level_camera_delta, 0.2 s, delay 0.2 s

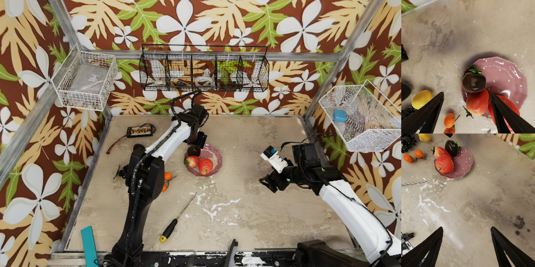R 272 716 376, -41 81 43, 73 1 68, 83. L -32 771 570, 0 94 35, 96 9 -26, 82. Camera 885, 1 78 63, 100 -1 0

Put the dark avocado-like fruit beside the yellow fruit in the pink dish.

R500500500500500500501 L435492487499473498501
